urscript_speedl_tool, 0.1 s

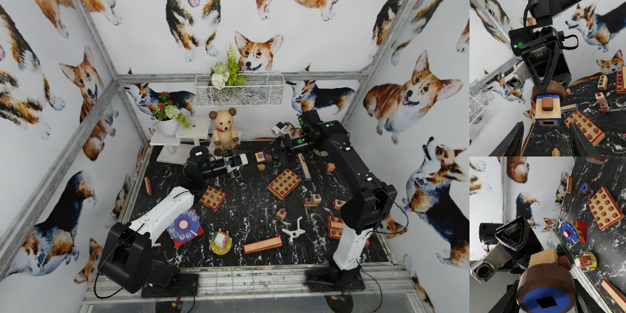R 119 542 477, -94 33 -11, 30 92 23, 51. L 51 538 454, 94 1 34, 28 56 -78, 46. Camera 884, 0 76 65, 100 0 0

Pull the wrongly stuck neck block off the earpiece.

speedl(in_tool([0.000, 0.000, 0.000, 0.04, 0.02, 0.00]), a=5) # right
rq_move(230) # right
speedl(in_tool([0.000, 0.000, 0.000, 0.00, 0.00, 0.00]), a=5) # left
rq_move(127) # left
